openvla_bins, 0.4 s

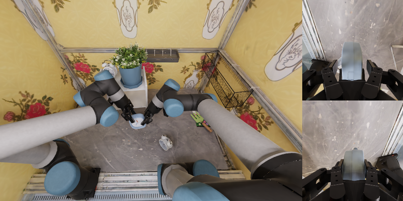R -46 122 691, -53 69 49, 0 58 -82, 37. L -107 98 675, 41 75 52, 0 -57 82, 59. Camera 799, 1 -65 -76

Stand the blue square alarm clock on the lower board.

128 128 128 128 128 128 0 99 77 92 128 128 128 176
